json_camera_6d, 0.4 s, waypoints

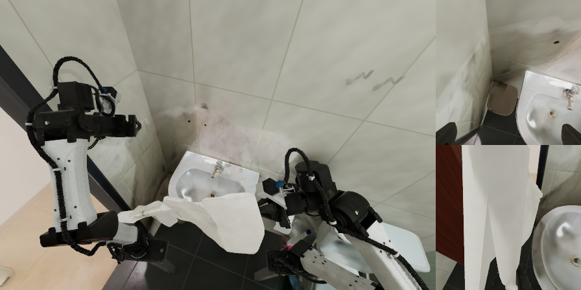R 101 188 514, -90 29 32, 4 -68 73, 9. L -318 -66 618, 11 -10 99, 99 2 -11, 94. Camera 850, 2 -64 -77
{"right": {"position": [0.101, 0.188, 0.514], "rotation": [-0.425, -0.676, -0.603, 0.042, -0.680, 0.732], "gripper": 0.009}, "left": {"position": [-0.318, -0.066, 0.618], "rotation": [0.012, -0.994, -0.105, 0.994, 0.023, -0.105], "gripper": 0.094}}

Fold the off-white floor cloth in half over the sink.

{"right": {"position": [0.089, 0.196, 0.533], "rotation": [-0.395, -0.690, -0.606, 0.000, -0.660, 0.752], "gripper": 0.000}, "left": {"position": [-0.318, -0.066, 0.618], "rotation": [0.012, -0.994, -0.105, 0.994, 0.023, -0.105], "gripper": 0.094}}
